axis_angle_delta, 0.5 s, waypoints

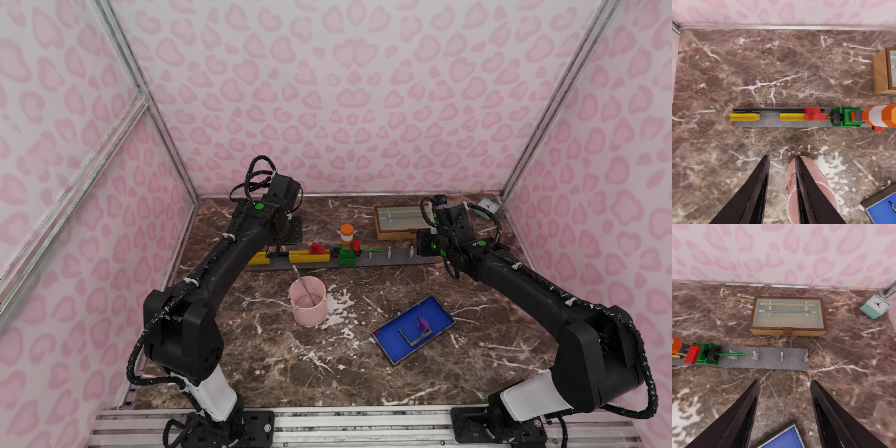R 408 -194 182, 72 4 -69, 4 -100 -1, 55. L 404 188 207, 50 1 -87, 2 -100 0, 28. Camera -117 58 883, 63 0 -77, -1 -100 -1

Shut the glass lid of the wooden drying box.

done
